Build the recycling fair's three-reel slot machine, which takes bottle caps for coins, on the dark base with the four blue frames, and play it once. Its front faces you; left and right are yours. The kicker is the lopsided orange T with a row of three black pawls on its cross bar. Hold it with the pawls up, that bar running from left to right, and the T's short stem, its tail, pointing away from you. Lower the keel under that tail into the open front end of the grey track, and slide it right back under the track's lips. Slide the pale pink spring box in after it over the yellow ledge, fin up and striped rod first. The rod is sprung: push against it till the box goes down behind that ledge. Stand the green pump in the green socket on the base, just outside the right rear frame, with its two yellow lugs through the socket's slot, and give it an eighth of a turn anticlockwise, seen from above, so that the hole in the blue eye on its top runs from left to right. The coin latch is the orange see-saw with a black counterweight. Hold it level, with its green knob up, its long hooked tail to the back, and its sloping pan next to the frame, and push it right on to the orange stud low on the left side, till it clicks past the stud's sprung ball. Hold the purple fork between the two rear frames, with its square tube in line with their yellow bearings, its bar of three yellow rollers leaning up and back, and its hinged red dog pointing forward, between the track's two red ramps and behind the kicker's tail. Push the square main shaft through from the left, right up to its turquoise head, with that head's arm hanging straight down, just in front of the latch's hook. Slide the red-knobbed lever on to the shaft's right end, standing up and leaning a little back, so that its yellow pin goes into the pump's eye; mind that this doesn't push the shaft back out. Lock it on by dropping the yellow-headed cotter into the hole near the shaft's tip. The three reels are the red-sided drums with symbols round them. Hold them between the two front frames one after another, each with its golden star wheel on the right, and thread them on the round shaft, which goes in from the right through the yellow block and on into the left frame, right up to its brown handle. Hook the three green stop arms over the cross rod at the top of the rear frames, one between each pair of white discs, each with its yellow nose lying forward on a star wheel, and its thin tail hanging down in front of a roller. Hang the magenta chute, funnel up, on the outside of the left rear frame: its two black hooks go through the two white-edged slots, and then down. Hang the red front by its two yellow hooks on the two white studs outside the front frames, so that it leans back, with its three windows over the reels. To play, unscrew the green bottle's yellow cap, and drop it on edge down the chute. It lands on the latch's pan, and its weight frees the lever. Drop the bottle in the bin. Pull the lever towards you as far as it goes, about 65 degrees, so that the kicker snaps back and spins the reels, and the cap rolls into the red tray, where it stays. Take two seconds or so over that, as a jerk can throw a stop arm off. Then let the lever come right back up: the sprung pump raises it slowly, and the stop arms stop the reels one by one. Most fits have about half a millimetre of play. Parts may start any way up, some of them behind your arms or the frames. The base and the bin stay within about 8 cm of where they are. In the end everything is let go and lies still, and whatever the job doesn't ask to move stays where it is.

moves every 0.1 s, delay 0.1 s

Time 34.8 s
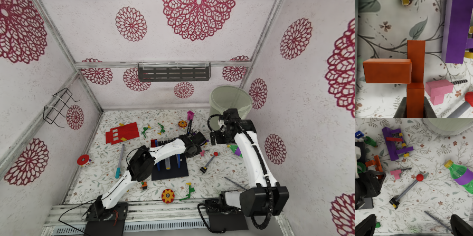C549 R561665347498594534600500505096 L531716357527592527590465527016

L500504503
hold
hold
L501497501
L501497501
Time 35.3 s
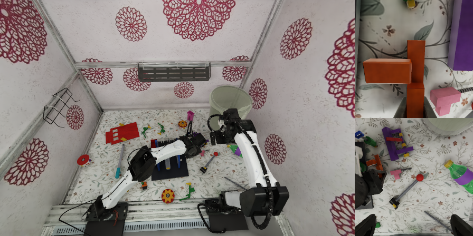C549 R561665347498594534600500505096 L531718358526592529590466528016

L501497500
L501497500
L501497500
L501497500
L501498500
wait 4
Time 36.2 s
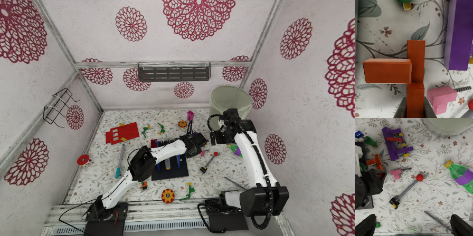C549 R561665347498594534600500505096 L532717358526592530590465527016

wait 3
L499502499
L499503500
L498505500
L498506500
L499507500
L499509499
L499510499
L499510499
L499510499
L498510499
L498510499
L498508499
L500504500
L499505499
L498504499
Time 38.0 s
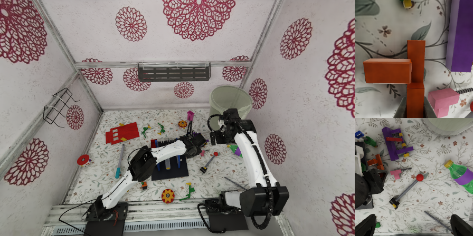C549 R561665347498594534600500505096 L532718358527591530589465527016

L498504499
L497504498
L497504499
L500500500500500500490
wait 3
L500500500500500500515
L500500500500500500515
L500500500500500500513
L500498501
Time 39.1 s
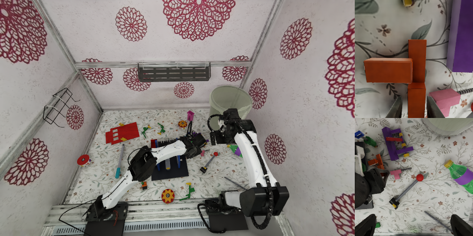C549 R561665347498594534600500505096 L532719358527591530589464527029

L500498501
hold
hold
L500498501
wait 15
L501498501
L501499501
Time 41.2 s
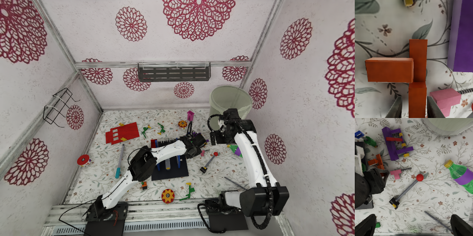C549 R561665347498594534600500505096 L532719358527592530590465527029

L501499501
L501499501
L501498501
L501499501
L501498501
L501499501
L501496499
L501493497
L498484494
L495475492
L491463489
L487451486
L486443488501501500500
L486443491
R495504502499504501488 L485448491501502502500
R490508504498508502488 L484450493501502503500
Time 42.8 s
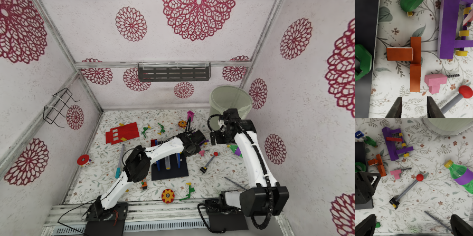C549 R561665347498594533600500504091 L528706355526592529590466527029

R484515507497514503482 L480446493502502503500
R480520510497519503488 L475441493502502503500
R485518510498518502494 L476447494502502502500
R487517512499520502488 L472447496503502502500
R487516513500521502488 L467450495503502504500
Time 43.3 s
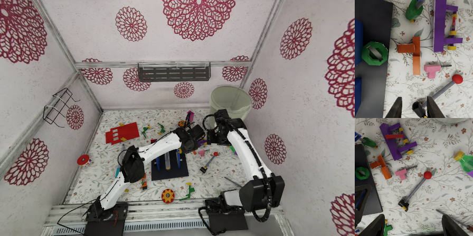C549 R554671349500596527599503490071 L523693354523593528592469524029

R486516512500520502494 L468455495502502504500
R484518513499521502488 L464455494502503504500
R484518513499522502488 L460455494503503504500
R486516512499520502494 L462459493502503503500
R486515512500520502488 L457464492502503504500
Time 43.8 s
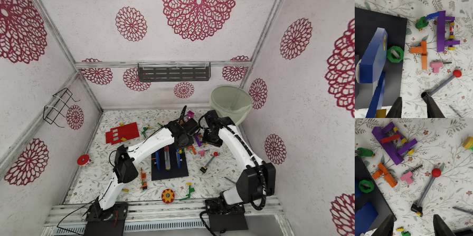C549 R547678352504597522595504468051 L513681353520594529594473521029

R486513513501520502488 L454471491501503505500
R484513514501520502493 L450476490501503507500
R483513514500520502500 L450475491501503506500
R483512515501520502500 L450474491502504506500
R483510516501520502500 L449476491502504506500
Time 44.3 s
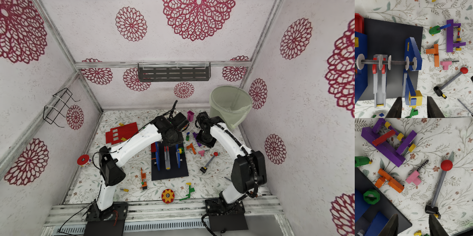C549 R541686354506599516585503447040 L498671351517594529596477519029

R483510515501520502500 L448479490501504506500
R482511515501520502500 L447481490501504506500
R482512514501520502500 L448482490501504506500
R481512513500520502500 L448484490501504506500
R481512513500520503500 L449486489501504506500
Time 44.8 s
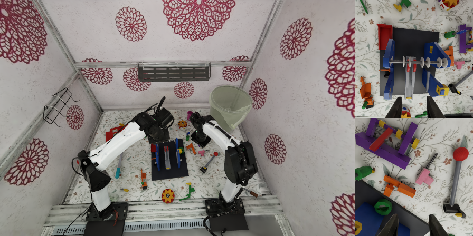C549 R534692359508599511569502428040 L478663350512595530597482515029

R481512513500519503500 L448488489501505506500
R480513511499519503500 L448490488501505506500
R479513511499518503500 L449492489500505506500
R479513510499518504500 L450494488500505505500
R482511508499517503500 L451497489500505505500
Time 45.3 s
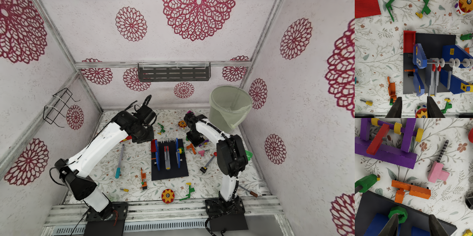C549 R527699363507599507551502414040 L459659348508595531598488513029

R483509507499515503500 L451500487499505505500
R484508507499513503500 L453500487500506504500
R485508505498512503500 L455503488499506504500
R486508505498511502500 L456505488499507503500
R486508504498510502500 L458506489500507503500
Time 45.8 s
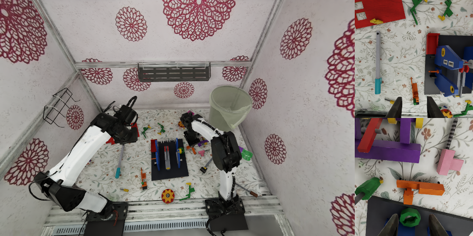C549 R523702366506600504538502407040 L440659346503595531599493512029

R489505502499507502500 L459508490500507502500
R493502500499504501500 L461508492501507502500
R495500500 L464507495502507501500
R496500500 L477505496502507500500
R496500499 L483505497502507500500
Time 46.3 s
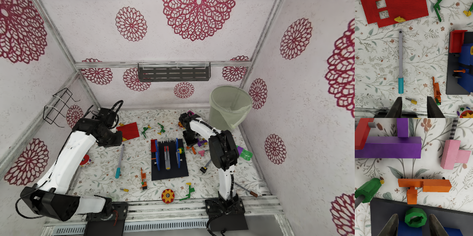C549 R521704366505600503531501405040 L421663343498596529599499510029

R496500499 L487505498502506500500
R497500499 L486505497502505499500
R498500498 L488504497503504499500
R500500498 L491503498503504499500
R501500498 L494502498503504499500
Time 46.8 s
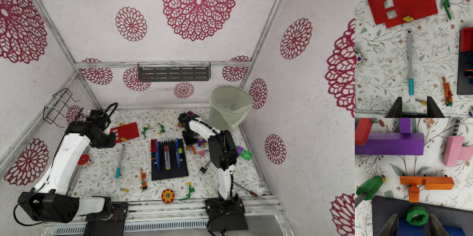C549 R520704367504600503531502405040 L413665342498596529600500507029

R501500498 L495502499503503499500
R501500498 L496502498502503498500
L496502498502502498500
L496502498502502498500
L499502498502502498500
